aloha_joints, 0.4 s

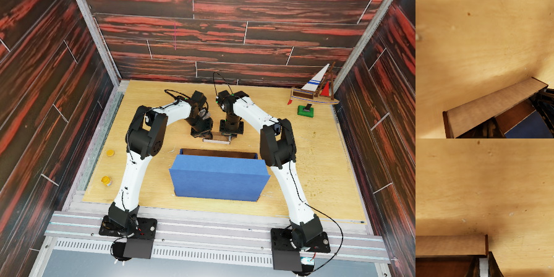R joints 31 145 129 -74 -1 33, 416 -53 21, -2 0 -100, -4 -100 0, 8. L joints -23 135 101 -43 29 -28, 422 34 15, -1 -53 -85, 2 -85 53, 0. Camera -159 16 883, 55 3 -84, 7 -100 1
[-0.408, 2.348, 1.765, -0.746, 0.511, -0.490, 0.00, 0.533, 2.539, 2.248, -1.288, -0.011, 0.584, 0.09]

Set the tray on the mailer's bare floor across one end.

[-0.419, 2.311, 1.869, -0.957, 0.468, -0.489, 0.00, 0.542, 2.545, 2.215, -1.240, 0.006, 0.582, 0.00]
